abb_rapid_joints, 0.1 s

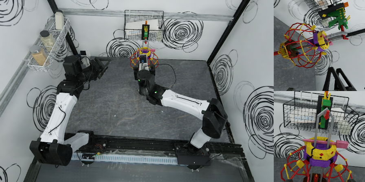R joints 56 93 72 15 55 -2, 363 1 355, 100 4 -5, 4 -99 11, 62. L joints -3 60 64 -21 36 -58, 318 193 383, 75 -62 -22, -8 -42 91, 59. Camera -197 24 930, 55 1 -84, 4 -100 1
T_ROB_R: MoveAbsJ [56.4,92.5,72.5,14.5,55.3,-1.7], vmax, fine, tool0;
T_ROB_R: g_MoveTo 61.8;
T_ROB_L: MoveAbsJ [-3.1,59.8,64.1,-20.9,36.0,-57.7], vmax, fine, tool0;
T_ROB_L: g_MoveTo 59.1;

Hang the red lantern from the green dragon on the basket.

T_ROB_R: MoveAbsJ [57.1,90.0,72.4,19.3,57.0,-1.2], vmax, fine, tool0;
T_ROB_R: g_MoveTo 62.3;
T_ROB_L: g_MoveTo 60.1;
